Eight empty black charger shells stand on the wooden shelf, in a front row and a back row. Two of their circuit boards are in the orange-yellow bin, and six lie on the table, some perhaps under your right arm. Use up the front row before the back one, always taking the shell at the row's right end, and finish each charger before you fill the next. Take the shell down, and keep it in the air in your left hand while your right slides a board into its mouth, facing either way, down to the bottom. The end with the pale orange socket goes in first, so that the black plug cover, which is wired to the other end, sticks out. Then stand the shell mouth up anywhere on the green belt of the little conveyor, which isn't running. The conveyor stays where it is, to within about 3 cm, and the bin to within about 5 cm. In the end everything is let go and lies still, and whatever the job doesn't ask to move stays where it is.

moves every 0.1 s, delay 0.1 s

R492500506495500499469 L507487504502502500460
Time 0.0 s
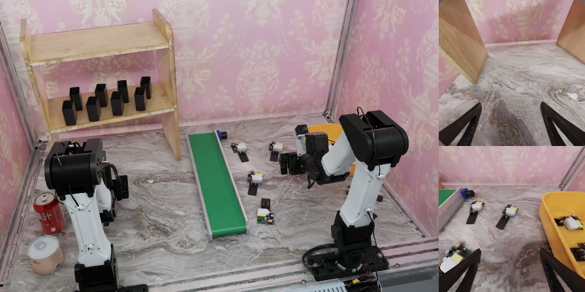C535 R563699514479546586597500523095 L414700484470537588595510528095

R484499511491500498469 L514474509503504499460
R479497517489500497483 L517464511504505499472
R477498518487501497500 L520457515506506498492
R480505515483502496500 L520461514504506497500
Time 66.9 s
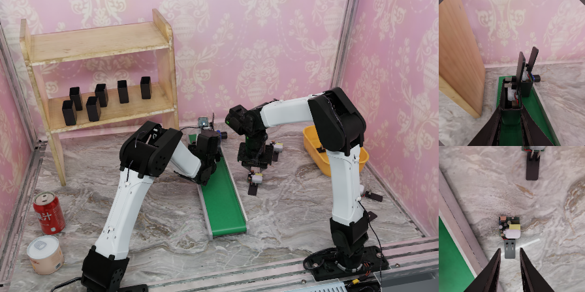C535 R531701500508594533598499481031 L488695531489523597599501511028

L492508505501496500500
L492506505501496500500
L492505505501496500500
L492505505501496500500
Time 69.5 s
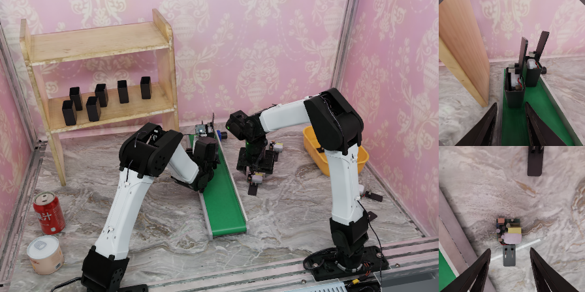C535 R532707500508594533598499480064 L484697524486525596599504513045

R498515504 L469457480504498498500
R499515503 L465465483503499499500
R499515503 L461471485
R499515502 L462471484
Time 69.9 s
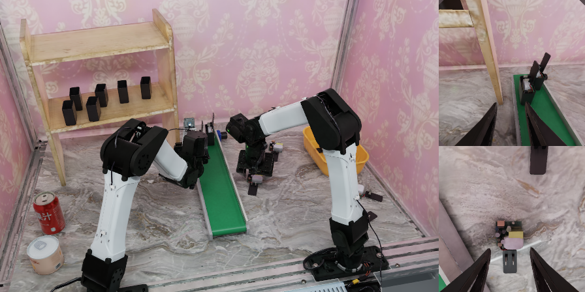C535 R532709501507594533598499480064 L474687518485523596599502515045

R499515502 L465470484
R499512501 L466470484502502500500
R499510501 L466472483502503501500
R499507501 L466476482501503501500
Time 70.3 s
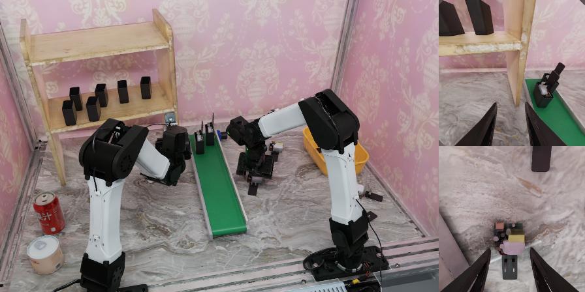C535 R532711502507594533598499480064 L462679514483520597599500517045

R499507500 L466477482500503502500
R499507500 L467477482500503502500
R499507500 L468477482499503502500
R499506499 L468480481499503502500
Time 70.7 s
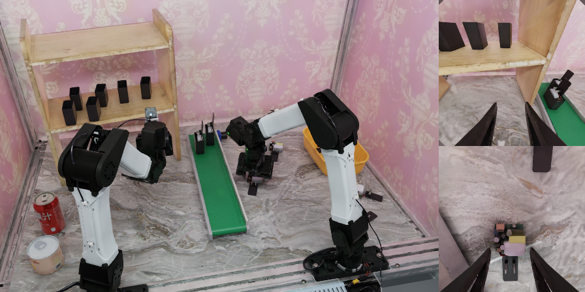C535 R532712502508594533598499481064 L449671509483518597598499517045

R499503500 L468482481498504501500
L468484481498504502500
L469484481498504502500
L471484480498504502500
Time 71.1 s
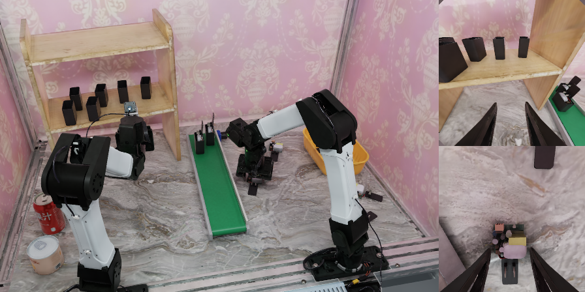C535 R532713502508594533598499481064 L437664504482517597598499518045

L472485480497505501500
L471486480497505501500
L472486480497505501500
L474487481497505501500
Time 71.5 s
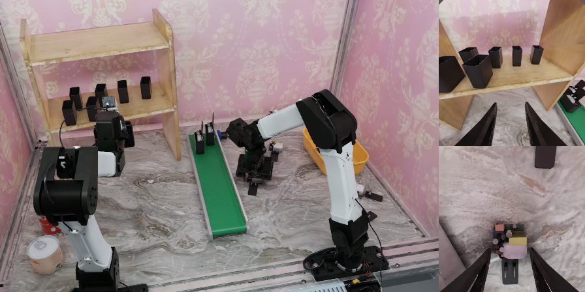C535 R532713502508594532598499481064 L424657499482517597598499518045

L477487482498505501500
L481486485499505501500
L485483488499505501500
L489482493500505502500
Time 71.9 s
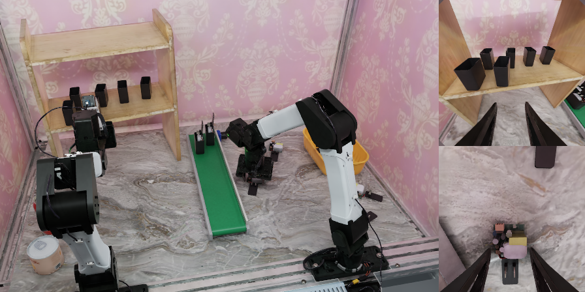C535 R532713502508594532598499481064 L415656494483520597598499518045

L490480496501505502500
L493483500501504502500
L495486502501504501500
L498489505501503501500
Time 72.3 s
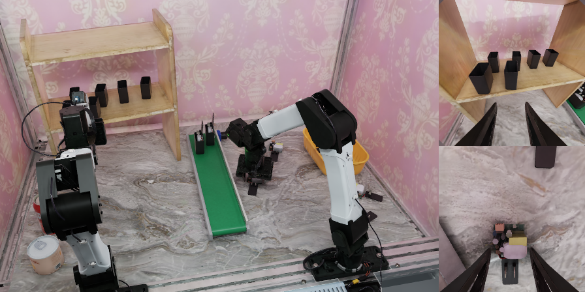C535 R532713502508594532598499481064 L411651494484519597599499516045

L498494507
L499495507
L499494507
L499492507
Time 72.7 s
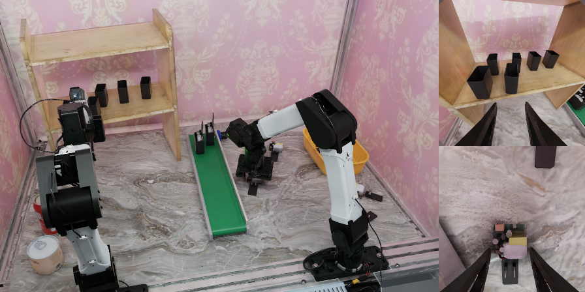C535 R532713502508594532598499481064 L410652497486520597599499515045

L499492508
L500492506
L500491503
L501490500502501502500
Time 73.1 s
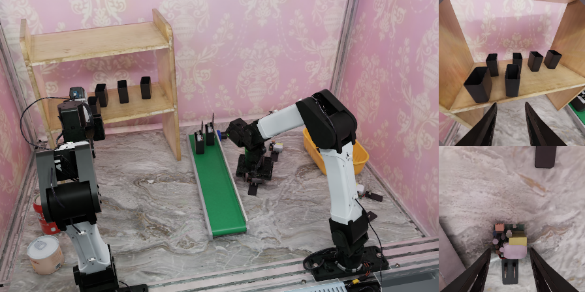C535 R532713502508594532598499481064 L409652499486520597599498515045

L501490500502501502500
L501490500502502502500
L501490500502502502500
L501491500
L501494499
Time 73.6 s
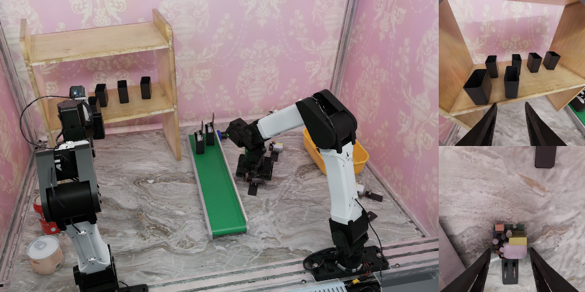C535 R532713502508594532598499481064 L410651499487519597599500514045

L500497499
L500497498
L500497498
L500497499
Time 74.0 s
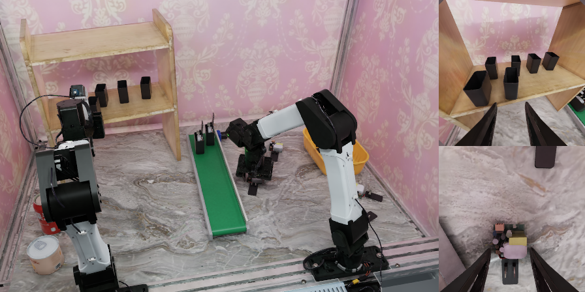C535 R532713502508594532598499481064 L410650499487519597599500513045

L500498499
hold
hold
hold
R500499500500501500494 L500501507500500500511
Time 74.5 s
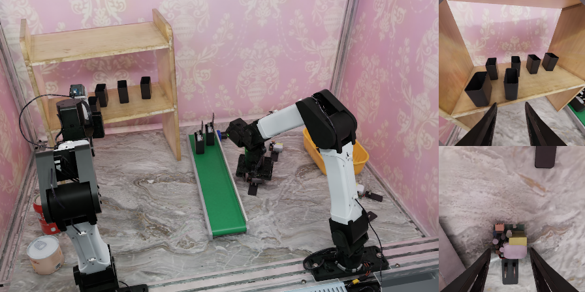C535 R532713502508594532598499481064 L410650499487518597599500513045

R500499500500501500494 L499503514500500500511
R500500500500501500488 L499504519500500500506
R501501499500501500488 L499509521
R501501499500500500488 L499509518
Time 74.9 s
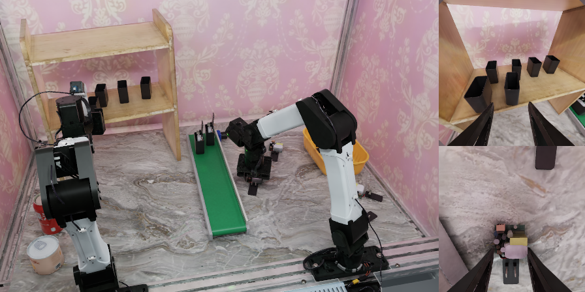C535 R531713502507594533598499481049 L408649502487518597599500513056

R501501499500500500488 L499506516
R501501499500500500488 L500503515
R501501499500500500494 L500504514
R501501499500500500494 L501505514
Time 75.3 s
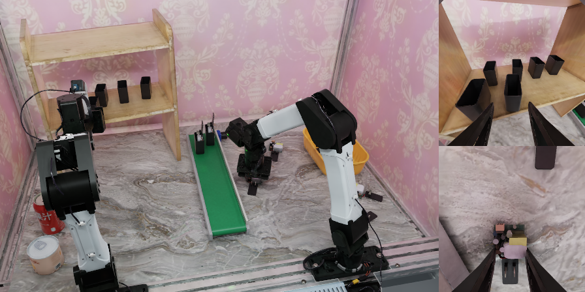C535 R531713502508594533598499481047 L408649506488518598599500513056

R501501499500500500494 L501506514
R501501499500500500504 L501506514
R501501499 L500506513
R501491499 L500506510
